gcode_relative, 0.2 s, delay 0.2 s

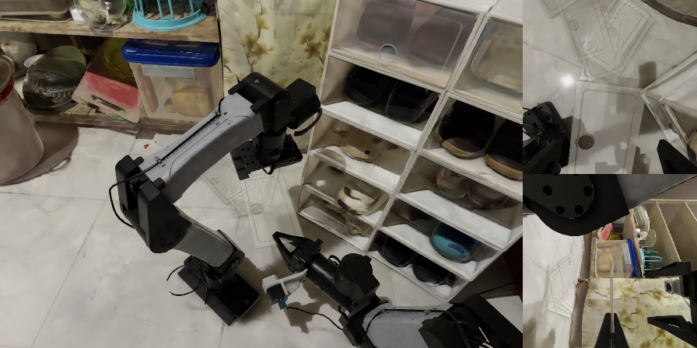R 115 232 153, 1 100 3, -2 -3 100, 2. L 186 338 242, 21 26 -94, 88 -46 7, 90. Camera -196 5 786, 50 45 -74, 67 -74 0

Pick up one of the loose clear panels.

T1 G91 G1 X5.0 Y2.6 Z-0.9 A0.2 B0.1 C0.3 S0.0
T2 G91 G1 X0.8 Y-3.8 Z-8.9 A-2.5 B1.9 C-0.4 S91.1
